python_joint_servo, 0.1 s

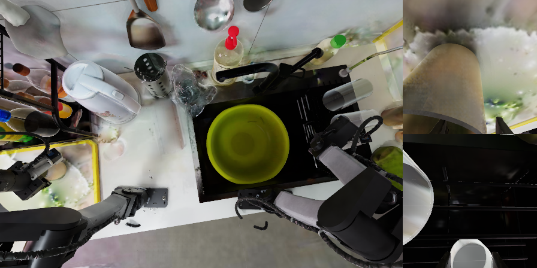R joints -37 96 32 5 31 32, 203 -496 172, 4 -69 -73, -98 -16 10, 37. L joints 72 91 68 -60 -8 113, 71 528 275, -10 17 -98, -65 -76 -7, 45. Camera 150 -4 873, 13 2 -99, 1 -100 -2
right.servo_j([-0.650, 1.670, 0.558, 0.093, 0.549, 0.555])
right.gripper.move(0.037)
left.servo_j([1.259, 1.594, 1.191, -1.042, -0.144, 1.967])
left.gripper.move(0.045)

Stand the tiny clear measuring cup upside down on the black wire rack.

right.servo_j([-0.640, 1.675, 0.559, 0.083, 0.542, 0.578])
right.gripper.move(0.000)
left.servo_j([1.248, 1.606, 1.185, -1.073, -0.146, 1.948])
left.gripper.move(0.044)
